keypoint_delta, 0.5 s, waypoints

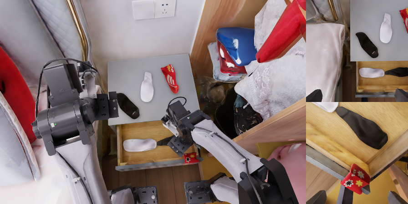R 109 785 154, 1 100 -3, 71 1 70, 78. L -173 518 216, -6 86 50, 100 1 10, 92. Camera 844, -2 92 39, 100 2 0

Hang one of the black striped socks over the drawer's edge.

R451544535580499470419500536 L500500500
